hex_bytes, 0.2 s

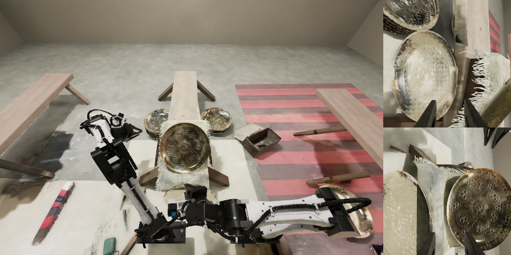R -14 620 208, -52 51 68, 2 -79 61, 32. L -280 633 513, 64 56 52, 65 -76 2, 31. Camera 949, 1 75 66, 100 -1 0

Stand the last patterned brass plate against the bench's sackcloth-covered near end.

8008008008017FE80DA69800800800800800800AA7
